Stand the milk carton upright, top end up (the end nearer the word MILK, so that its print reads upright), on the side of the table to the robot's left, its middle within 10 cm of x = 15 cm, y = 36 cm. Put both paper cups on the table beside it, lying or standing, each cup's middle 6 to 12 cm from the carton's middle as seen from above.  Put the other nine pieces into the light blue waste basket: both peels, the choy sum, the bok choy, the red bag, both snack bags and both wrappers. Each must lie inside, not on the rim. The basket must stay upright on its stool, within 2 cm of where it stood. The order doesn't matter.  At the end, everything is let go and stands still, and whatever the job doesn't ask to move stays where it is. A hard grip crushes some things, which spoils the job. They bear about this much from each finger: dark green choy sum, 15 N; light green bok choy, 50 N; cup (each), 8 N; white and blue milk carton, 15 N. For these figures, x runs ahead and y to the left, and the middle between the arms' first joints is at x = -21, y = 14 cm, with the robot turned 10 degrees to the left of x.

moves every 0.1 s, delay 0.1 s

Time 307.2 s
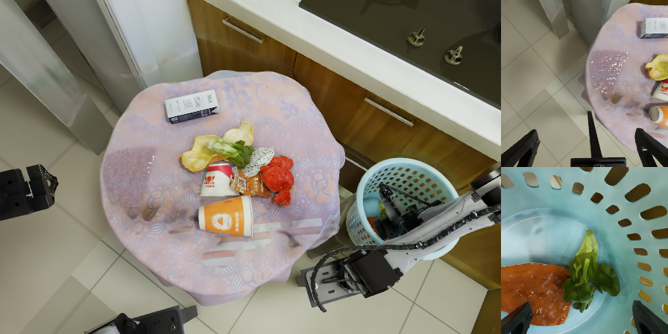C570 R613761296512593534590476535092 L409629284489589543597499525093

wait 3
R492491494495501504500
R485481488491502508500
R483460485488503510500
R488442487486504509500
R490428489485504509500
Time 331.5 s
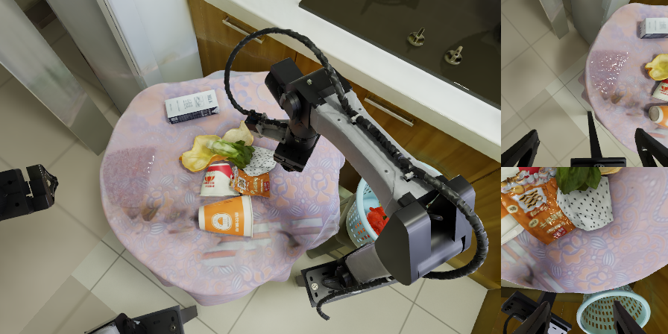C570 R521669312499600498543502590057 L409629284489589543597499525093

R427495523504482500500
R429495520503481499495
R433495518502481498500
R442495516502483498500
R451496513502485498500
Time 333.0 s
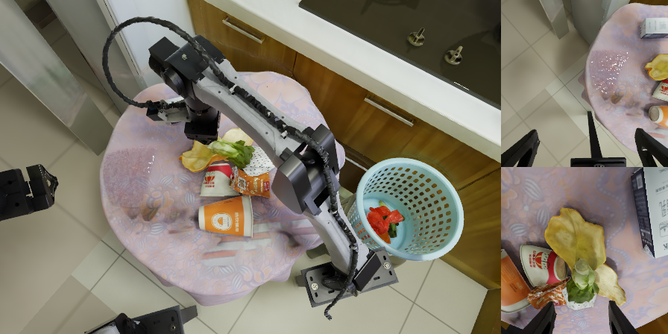C570 R476669327496600502507498600050 L409629284489589543597499525093

hold
hold
hold
hold
hold
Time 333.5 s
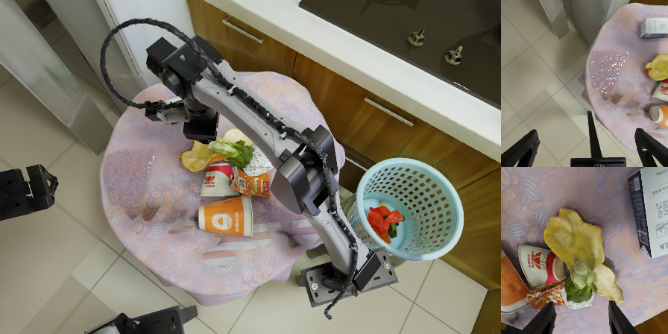C570 R476669327497600504506497600050 L409629284489589543597499525093

hold
R497511502
R495522505
R495538505
R496548504499500499500
R497545503
R497534504501500501500
R498525502501500501500
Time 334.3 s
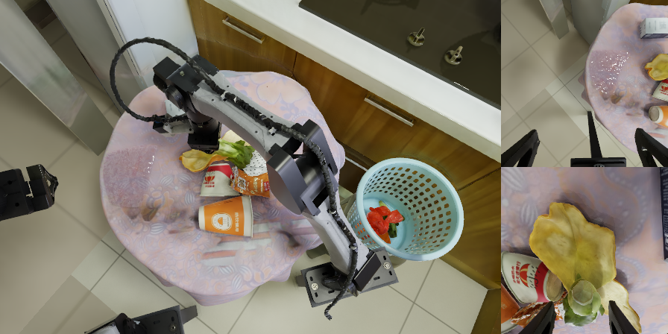C570 R477683327501600500506500600050 L409629284489589543597499525093

R500519500500500501500
R501513499500500500495
R501508500500500500495
R500503501500500501490
R500503500500500501490
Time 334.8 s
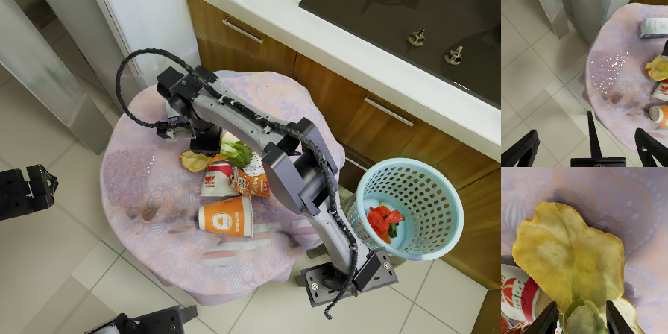C570 R477689327501600500506500600044 L409629284489589543597499525093

R501503500500500500490
R501503499500500500490
R501502499500500500490
R501501499500500500490
R501500499500500500490
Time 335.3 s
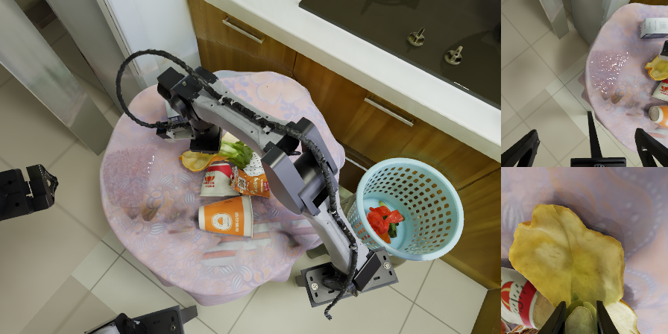C570 R476690327501600500506500600027 L409629284489589543597499525093

R501499499500500500490
R501498499500500500490
R501498500500500500490
R501498499500500500495
R501498499500500500495
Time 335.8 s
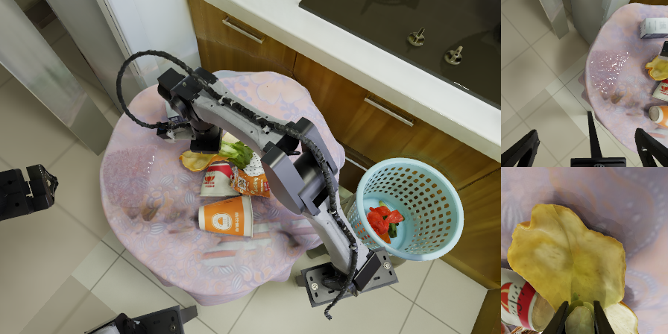C570 R477690327501600500506500600024 L409629284489589543597499525093

R503491497499500499495
R506484495498500498505
R507473495
R507462495
R504451497500500501500
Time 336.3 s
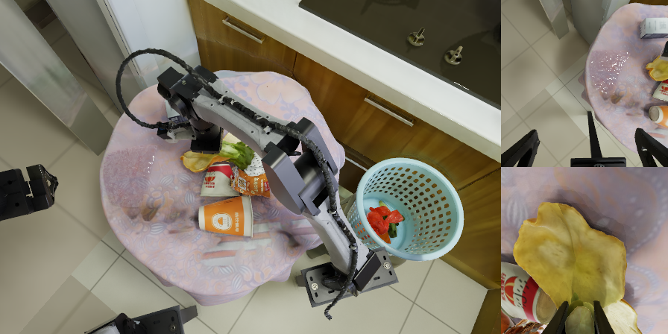C570 R477688326503600499506501600024 L409629284489589543597499525093

R503446498502500503500
R500450501503500504500
R497454503504500505500
R497466502504500505500
R499481500502500503500
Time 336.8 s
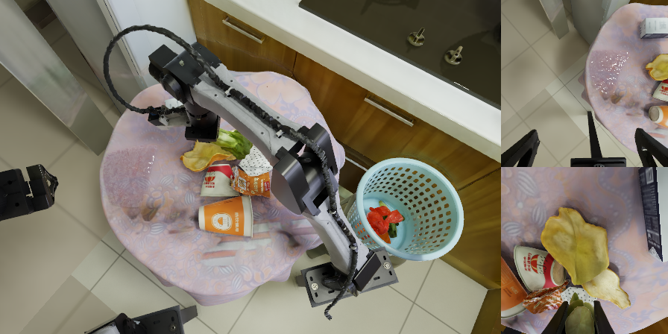C570 R476672327498600502506498600024 L409629284489589543597499525093

R502492498
R502492499
R501492500
R501492500
R500492500
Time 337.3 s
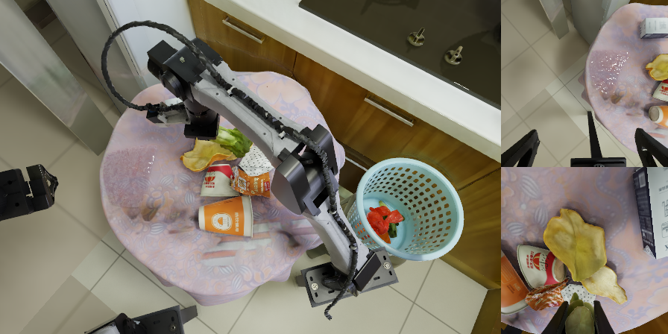C570 R476670327498600503506498600024 L409629284489589543597499525093

R499492500
R498493501
R498493501
R498495501
R498497500
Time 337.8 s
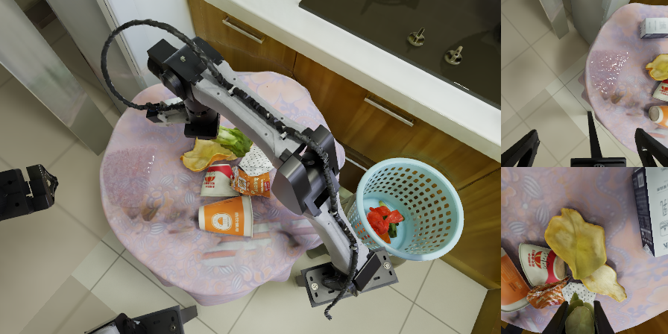C570 R476669327497600503506497600024 L409629284489589543597499525093

hold
hold
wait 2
R506501503503507502500
R513500506505514505500
R533500501506522505500
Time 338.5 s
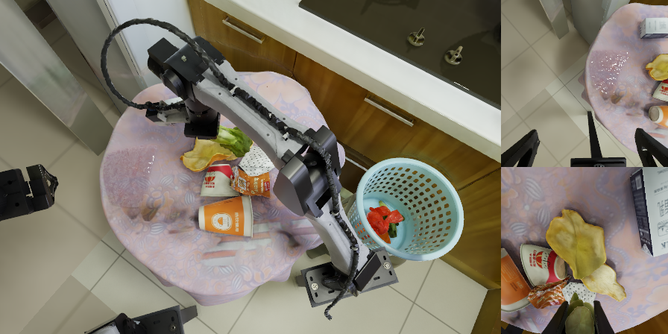C570 R477669326497600504508497600024 L409629284489589543597499525093

R547498501507529506500
R561500498508535506500
R568502497508537505500
R572505494508538504500
R573506494507538503500
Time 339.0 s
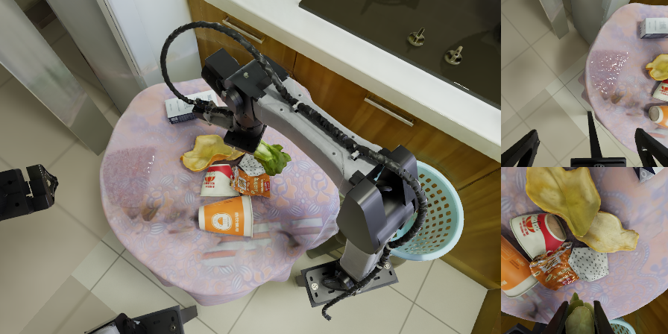C570 R501667319494599509542494591024 L409629284489589543597499525093

R573507493507537502500
R573508492506537502500
R574508491506536501500
R575508490505535501500
R574509490505534501500
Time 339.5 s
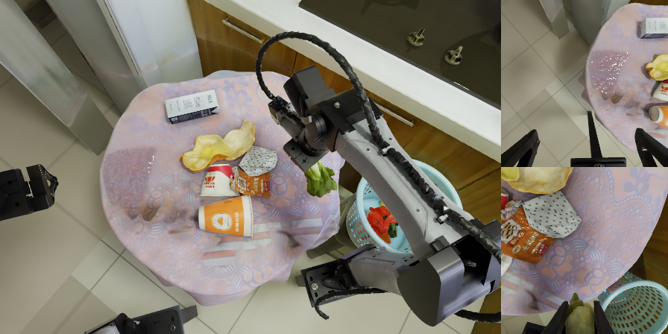C570 R532666313496598519579492561024 L409629284489589543597499525093

R574509489505533502500
R573509489505532502500
R572509490505531503500
R572509493506532503500
R573510495507533504500
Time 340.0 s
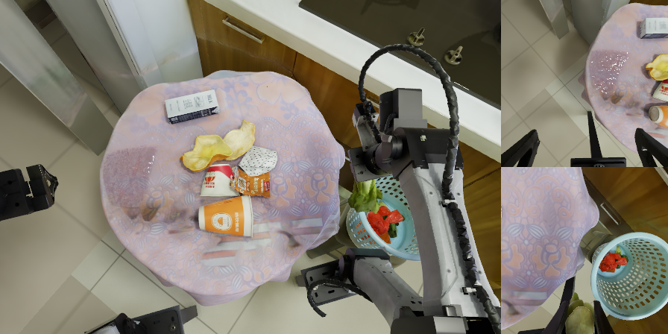C570 R564666306504596527598491515024 L409629284489589543597499525093

R573515497508534503500
R573519498509534502500
R567528501510533501500
R564534504510532501500
R558549506508520499500
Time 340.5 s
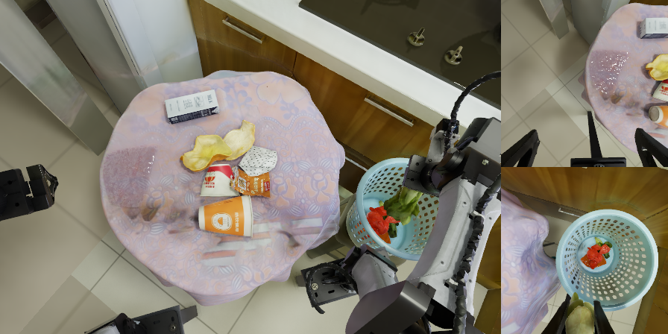C570 R592671301516594531593495465024 L409629284489589543597499525093

R557558507507509496500
R547568508506503494500
R540572510506501493500
R529573514507500492500
R524572515508499491500
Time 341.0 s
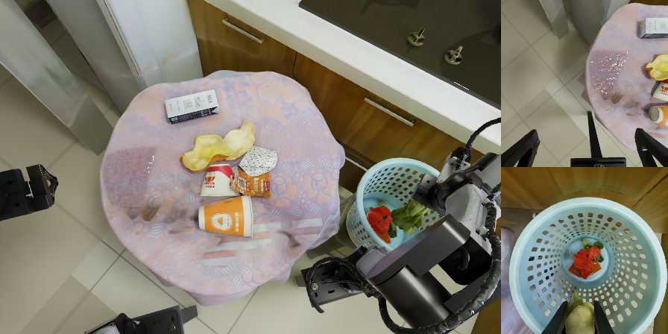C570 R607697298519594529587498450024 L409629284489589543597499525093

R519573513508500491500
R516573511507500492500
R512568508505500494500
R508563505504500495500
R506549504504500496500
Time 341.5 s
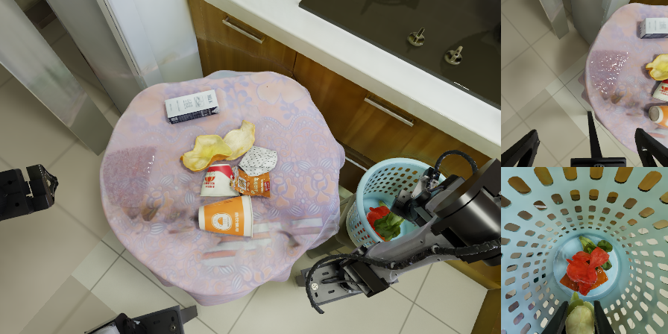C570 R607728298517594528587499451024 L409629284489589543597499525093

R502541501503501497500
R499532498501501499500
R496529496500501500500
R497520496
R497512496
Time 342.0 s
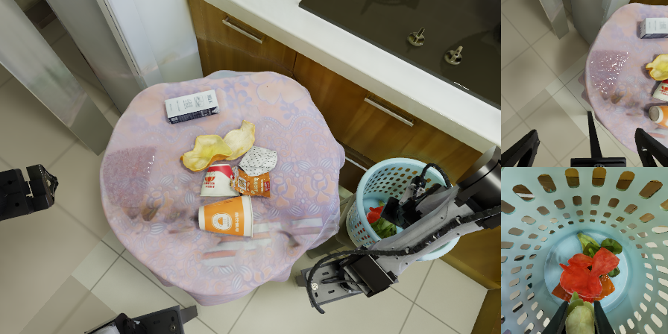C570 R606743297516595528587499451024 L409629284489589543597499525093

R497507496500501500524
R497506496500501500524
R495507495499501501515
R495507494
R494507494
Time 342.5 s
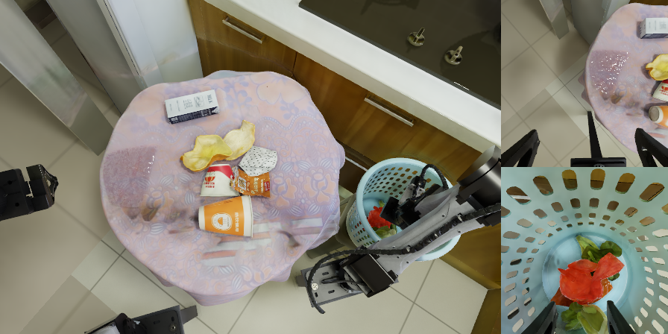C570 R607744298518594529587499451047 L409629284489589543597499525093

R494505494
R496503495
R498501497
R499501498
hold
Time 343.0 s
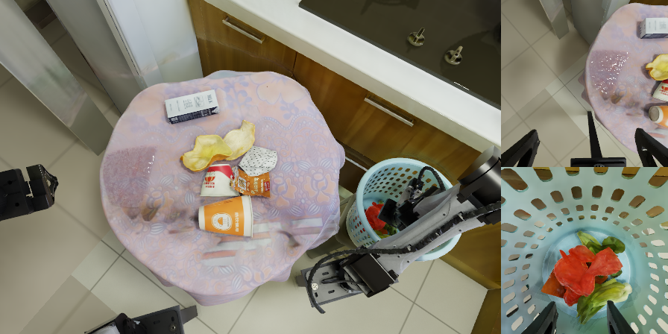C570 R606745297517594528587499451047 L409629284489589543597499525093

hold
R489492490494496505500
R479484481488493510500
R477462479485488512500
R479444481484485511500
R483430484484482510500
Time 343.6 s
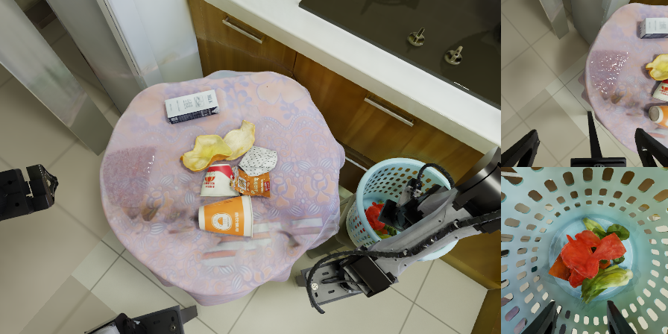C570 R602739294509597522590502455047 L409629284489589543597499525093

R484424484483480510500
R482422483482479510500
R480421482481479511500
R474421482480479511500
R471420482480479510500
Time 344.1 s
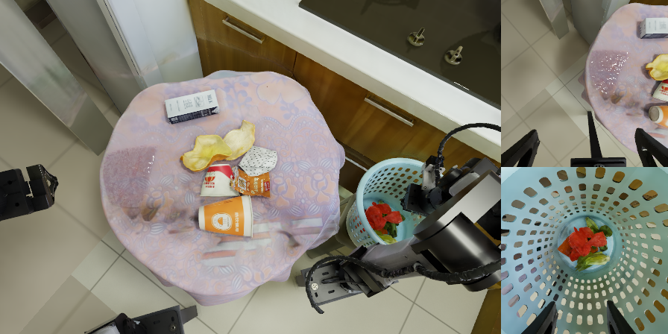C570 R605708295504599512596500474047 L409629284489589543597499525093

R461423486481477508500
R455425489483476507500
R444436494489479503500
R439445496494484500500
R430459498498487498500
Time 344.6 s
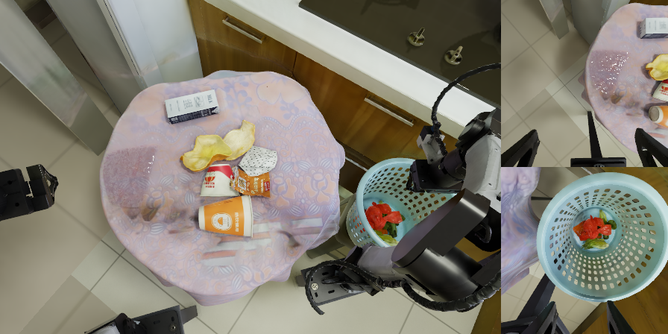C570 R594681299500600501600500502047 L409629284489589543597499525093

R429468501501490497500
R427480502501492497500
R426488500501494497500
R426493499500494497500
R427496499501495497500
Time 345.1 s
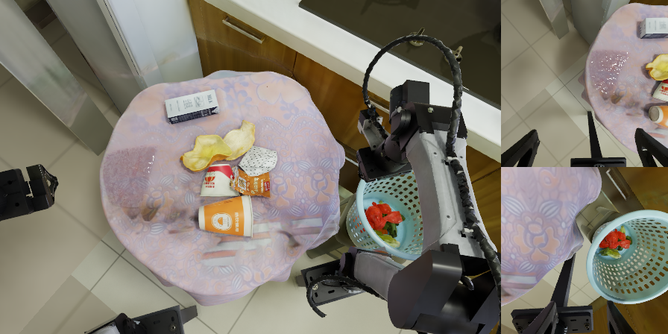C570 R563672304502600504597497525047 L409629284489589543597499525093

R429496500501494497500
R430495503502494497500
R430493508503493497500
R429491509504492497500
R428492510504491497500
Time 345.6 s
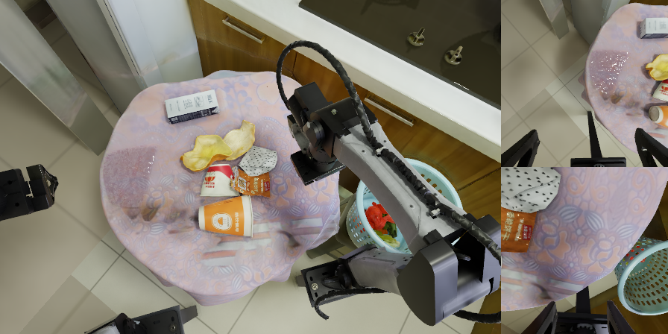C570 R532673304505600503590494543047 L409629284489589543597499525093

R428492510504490498500
R429492509504489497500
R431492508504488497500
R432493507503487496500
R434494505502487495500
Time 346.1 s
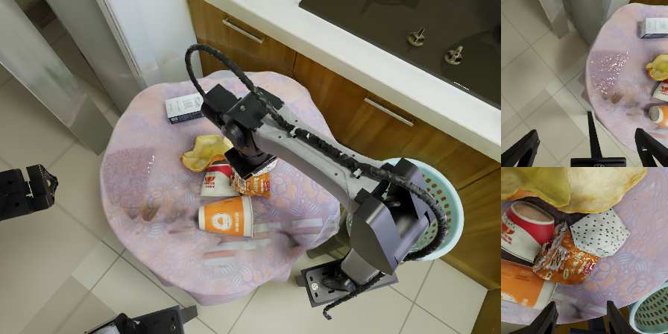C570 R500674309506600507580491559047 L409629284489589543597499525093

R436499504501485494500
R437503503501483493500
R446507501500482492490
R453510501499481492490
R466508500500484494491
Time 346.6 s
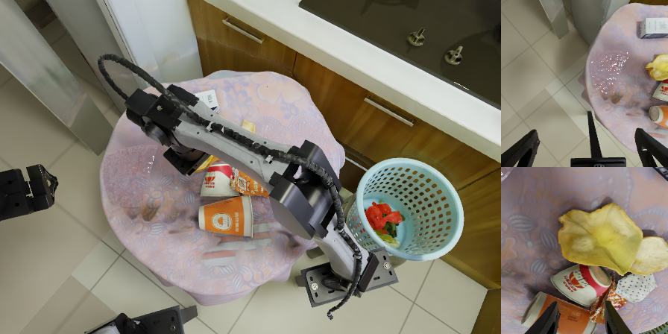C570 R467678313506599510565488575038 L409629284489589543597499525093

R474506501501488496500
R490500499501492496500
R498495498501494496500
R505493496500496496500
R505493496501496496500
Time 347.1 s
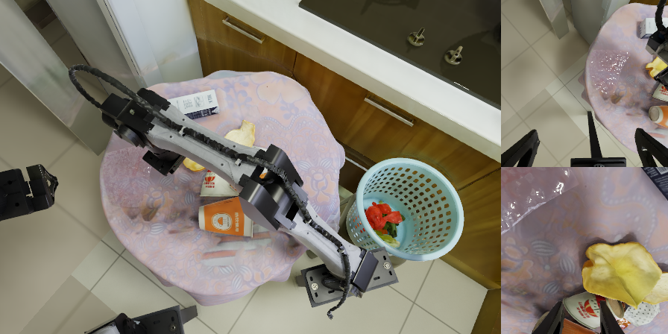C570 R459681315506599510559488580034 L409629284489589543597499525093

R505495496501496497500
R504496497501497497500
R503496497501497498500
R502496497
R501496499
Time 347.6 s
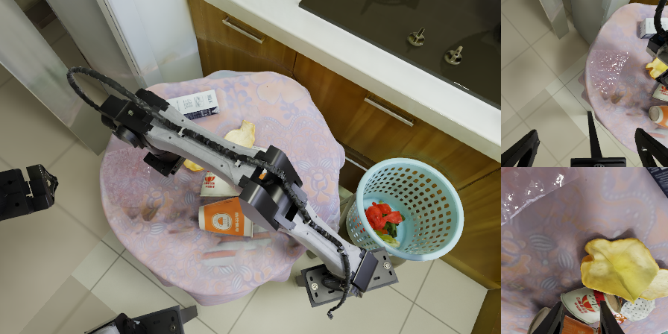C570 R460681314509599511557486581034 L409629284489589543597499525093

R500496500
R500496501
R499496501
R499497501
R499497501
R499497501
R499498501
R499497501
R499498501
R499498501
R500498501
R500498500
R499498500
hold
R500498500
R496508504501500503500
R492519508502500505500
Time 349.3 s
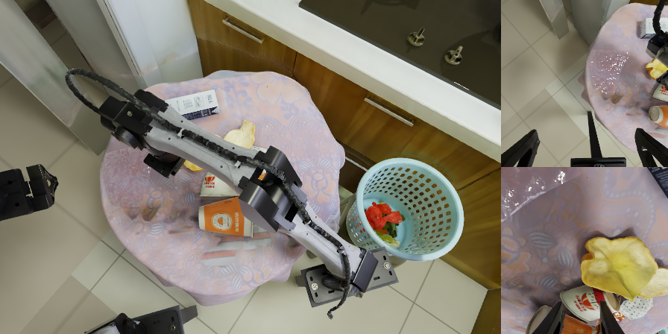C570 R461681314509599511556485582034 L409629284489589543597499525093

R495532507502500504500
R498541506
R501539506500500501500
R501532507
R500523506500500501500
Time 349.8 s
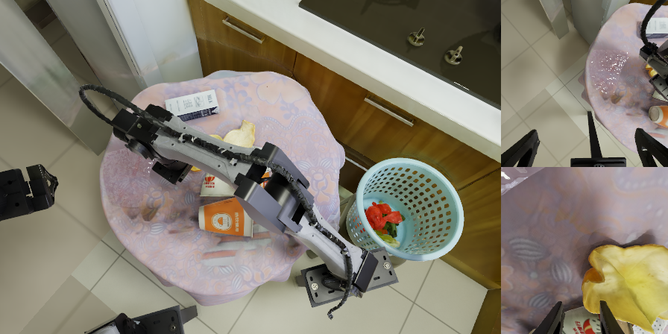C570 R462692314509599511556485582034 L409629284489589543597499525093

R504522502499500499500
R504515501499500499495
R503512500499500498495
R503509501499500498490
R503507501499499499490
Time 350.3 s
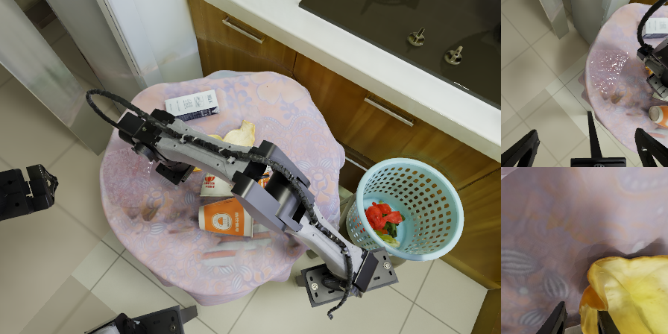C570 R462696314509599512556485581028 L409629284489589543597499525093

R503507501499499499490
R503507501499500498490
R503507500499500498491
R502506499499500499492
R501506498499500499494
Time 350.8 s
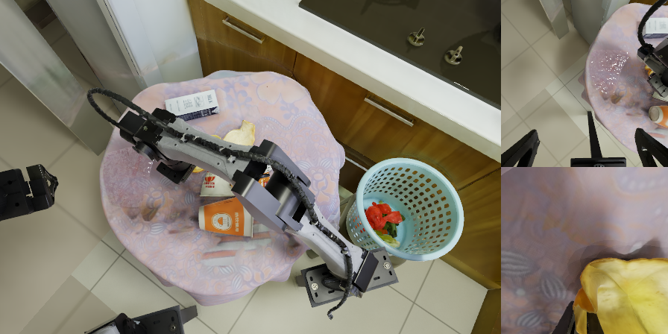C570 R463697315508599512556485581011 L409629284489589543597499525093

R501506498499500499495
R502506498499500499495
R502506498499500499495
R501506498499500499495
R504498496498500497505
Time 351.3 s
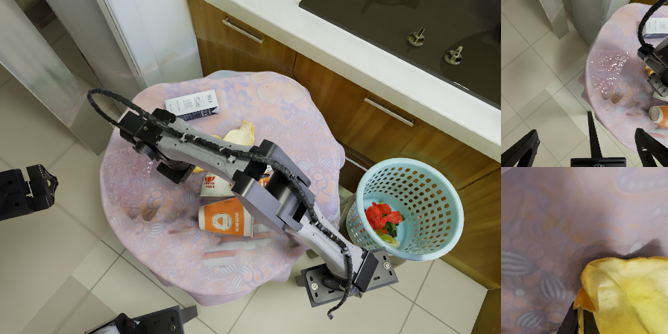C570 R463697315508599512556485581007 L409629284489589543597499525093

R507490494497500496500
R507476494497500496500
R506463493497500497500
R503450494499500499500
R501443495
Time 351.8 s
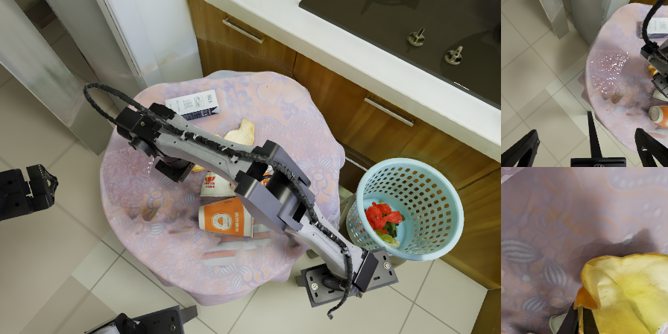C570 R463691315510599511556486582007 L409629284489589543597499525093

R497446498502500502500
R493454501503500504500
R499476498
R502490496
R504498495499500497500
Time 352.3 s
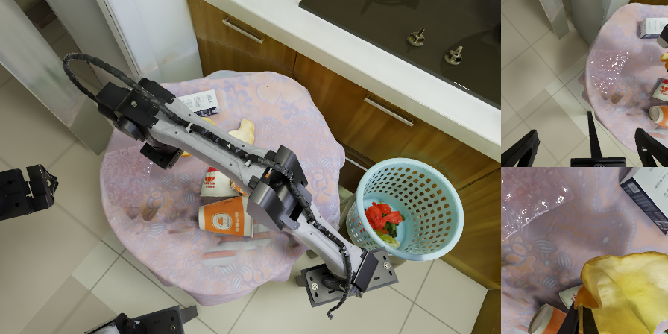C570 R460674317503599515557486581006 L409629284489589543597499525093

R502498496
R500497497
R499496498
R498495499
R499496499
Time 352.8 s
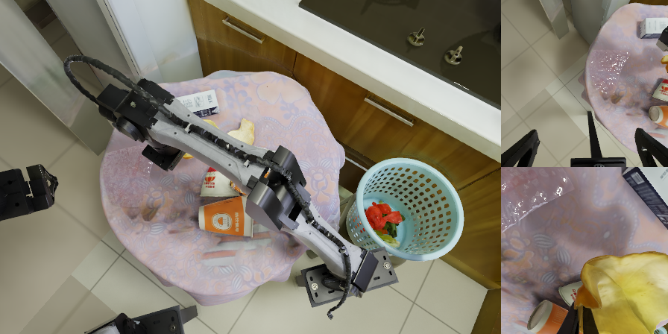C570 R461674316505599514556486581006 L409629284489589543597499525093

R500498500
hold
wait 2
R506499503502502504500
R510499504503503508500
R530493501503504510500
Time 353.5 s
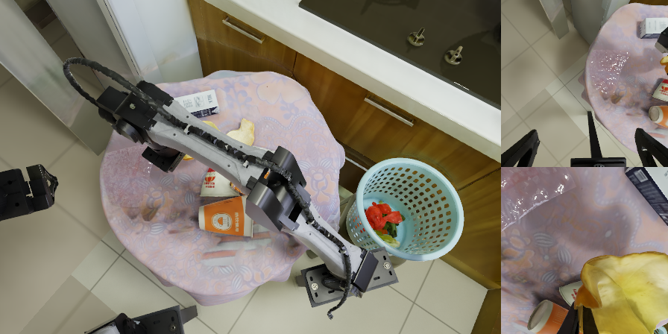C570 R462677314507599512556486582006 L409629284489589543597499525093

R540479502506505514500
R554473502506507516500
R562476499505507515500
R567484495503505513500
R568489492502504511500
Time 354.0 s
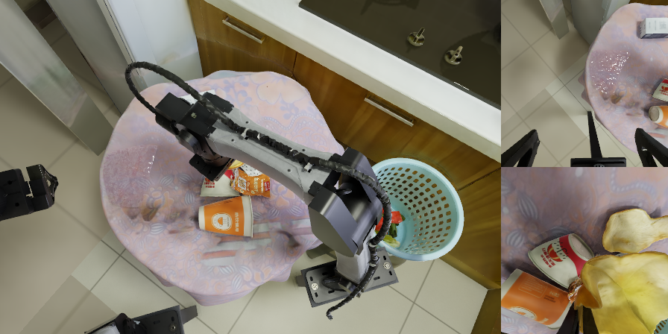C570 R488675309505599512564488576006 L409629284489589543597499525093

R568492490501502511500
R568492489501502510500
R568492488501500510500
R568493487501499510500
R567495486501497510500
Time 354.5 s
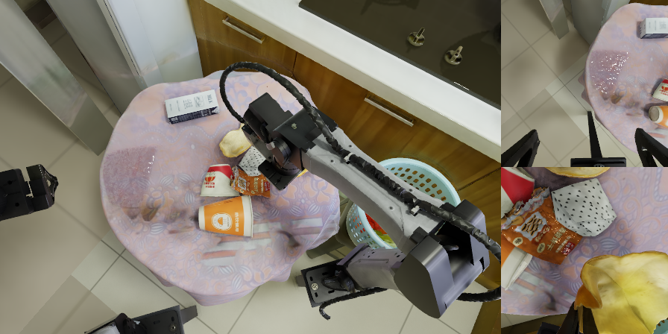C570 R521673304499599512573493568006 L409629284489589543597499525093

R567496485501496510500
R566497484501494509500
R565497484502493509500
R565497487503493509500
R565497490505493508500
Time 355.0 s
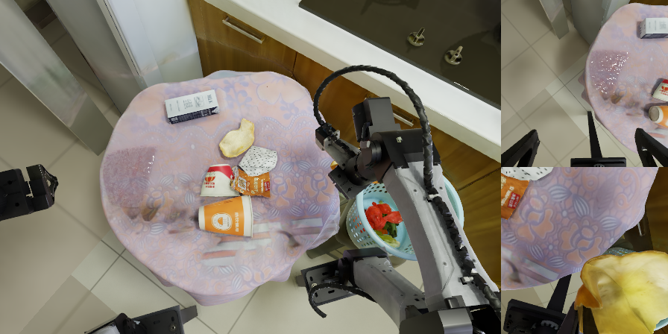C570 R553672299492599514581498559006 L409629284489589543597499525093

R565502490505494508500
R565505490505496508500
R569516496506498506500
R574522503510500503500
R569536509512499499500
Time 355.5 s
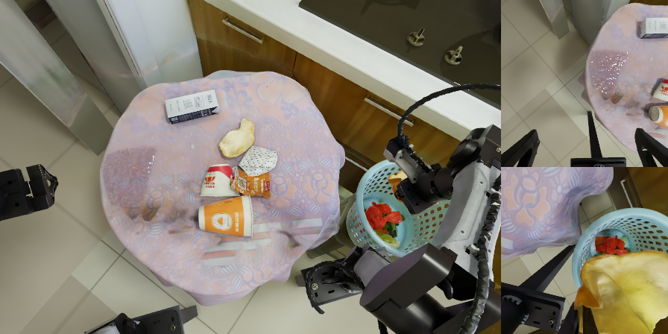C570 R584677292485598513588507547006 L409629284489589543597499525093

R564547512512498496500
R550559514512497494500
R537569513510498495500
R525574513510498495500
R520574515510498494500
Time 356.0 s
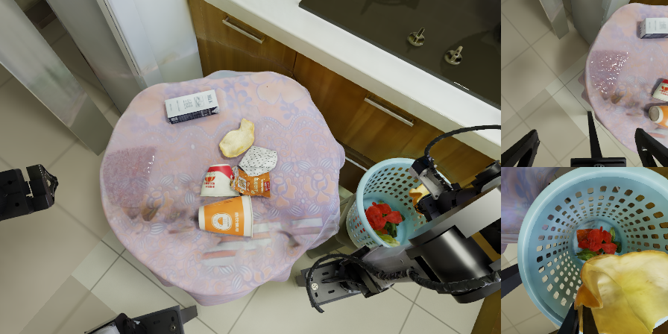C570 R603701290484597516590508543006 L409629284489589543597499525093

R515575514510498494500
R512575513510499494500
R508569511509499496500
R506563510508499497500
R506549510508499498500
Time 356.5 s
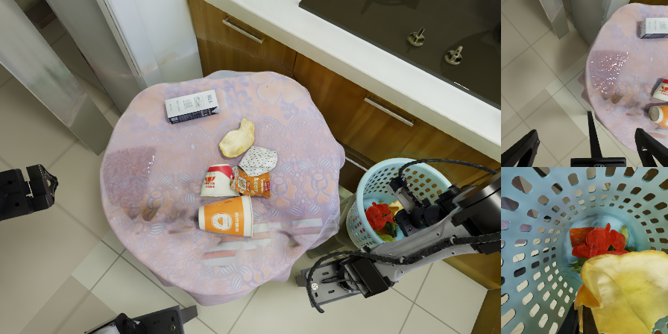C570 R602732289483597515589509544006 L409629284489589543597499525093

R503539509507499499500
R501527508506499500500
R500521507506499501500
R500512507505500501500
R499505506505499502500
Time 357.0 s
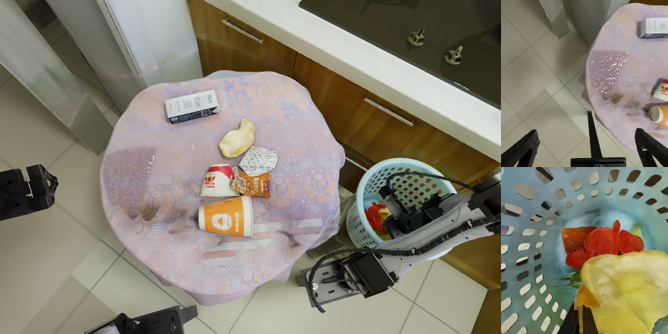C570 R601747289482597515589510544006 L409629284489589543597499525093

R499500506505499502524
R499498506505500502524
R496499504505500502516
R495499503504500503500
R495499502504499503500
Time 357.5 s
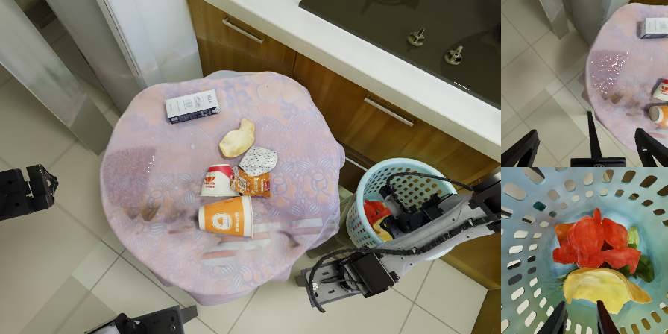C570 R602748290483597517589508544029 L409629284489589543597499525093

R495500501502499502500
R495500500
R496501499
R497501499
hold
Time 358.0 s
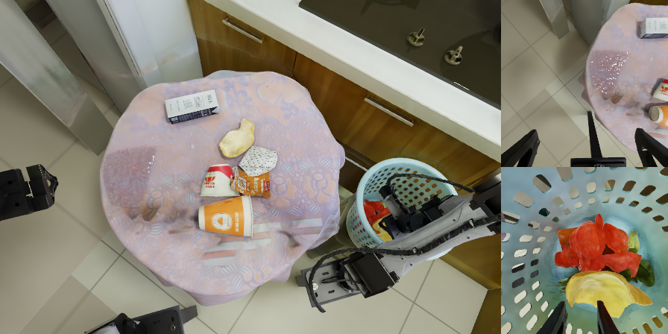C570 R601748290481596520589508545029 L409629284489589543597499525093

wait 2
R495488495496504502500
R491476491493507504500
R489454488489511503500
R493437490488513501500
R495424490486514499500
